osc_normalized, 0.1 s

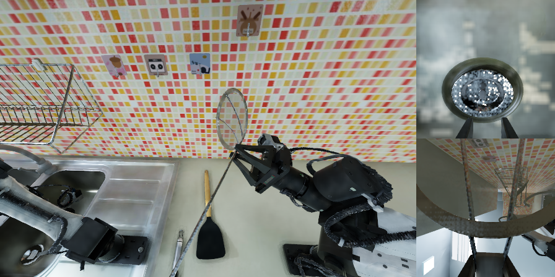R 135 -51 323, 37 89 28, 3 29 -96, 26. L 100 629 -120, 1 -2 -100, -3 -100 2, 27. Camera -80 -4 565, 73 6 -68, 5 -100 -3

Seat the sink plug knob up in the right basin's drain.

[0.004, -0.003, 0.003, 0.000, 0.000, -0.008, 1.00, 0.001, -0.001, -0.003, 0.000, 0.000, 0.000, 0.39]
